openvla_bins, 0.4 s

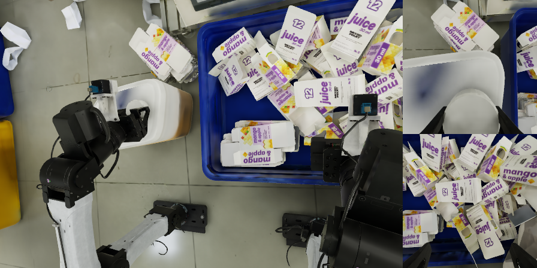R 270 6 486, 35 -50 79, 92 1 -39, 95. L -161 -55 684, 31 -53 79, 92 -5 -39, 55. Camera 854, -37 3 -93

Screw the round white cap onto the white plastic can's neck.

128 128 128 128 128 128 255 128 128 128 150 128 182 144
